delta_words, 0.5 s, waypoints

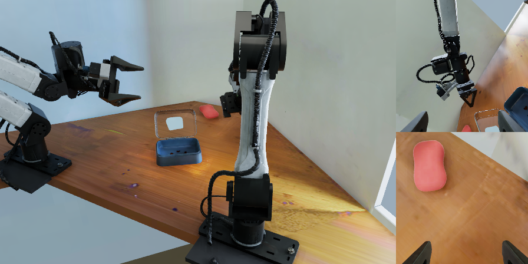R 115 515 997, -15 78 61, 97 1 23, 71. L -161 360 875, 99 -1 -16, -9 78 -62, 73. Camera 571, 0 50 86, 100 1 0

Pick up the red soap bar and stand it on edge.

R left 39 up 3 away 33 ccw 4 open 1 L right 19 up 1 near 3 tipleft 1 close 1
